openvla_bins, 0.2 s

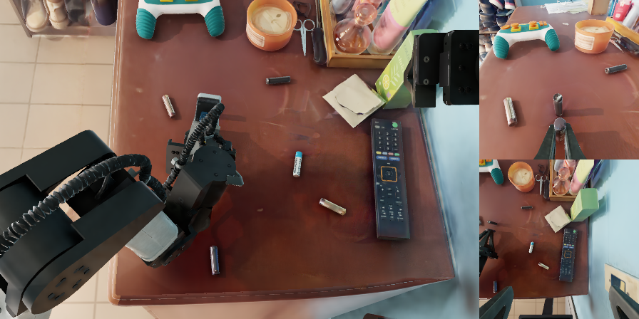R 230 -89 508, -7 -9 99, 100 -2 7, 94. L -53 -55 777, 8 -72 69, 99 15 4, 10. Camera 732, 7 -39 -92

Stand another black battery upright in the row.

128 128 128 128 128 128 255 127 128 129 129 128 128 0
